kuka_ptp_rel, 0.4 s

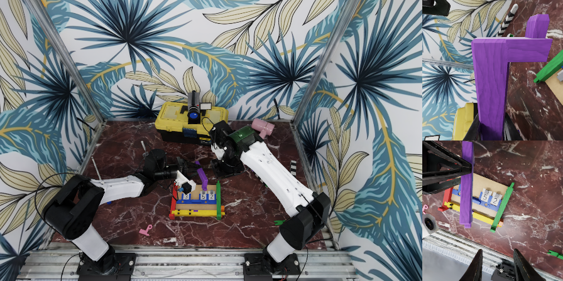R joints 35 92 98 -85 -4 14, 250 -114 236, 9 17 -98, 36 -92 -13, 32. L joints -32 97 45 32 40 85, 319 -21 161, 27 -93 -27, -37 16 -91, 24. Camera -109 -63 898, 62 -1 -79, 0 -100 2

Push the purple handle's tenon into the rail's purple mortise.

R: PTP_REL {A1 2.66, A2 2.69, A3 3.15, A4 -1.07, A5 0.77, A6 6.77}
R: GRIP(31.8)
L: PTP_REL {A1 -1.35, A2 1.95, A3 1.34, A4 2.18, A5 1.02, A6 2.09}
L: GRIP(12.3)
